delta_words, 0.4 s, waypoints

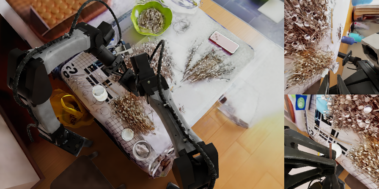R -82 635 285, -58 74 33, 63 67 -39, 1. L -68 633 319, 68 61 -41, 53 -79 -30, 16. Camera 786, 0 94 34, 100 0 0

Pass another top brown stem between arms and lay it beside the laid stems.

R up 2 tipaway 0 close 1 L up 2 tipaway 0 close 14
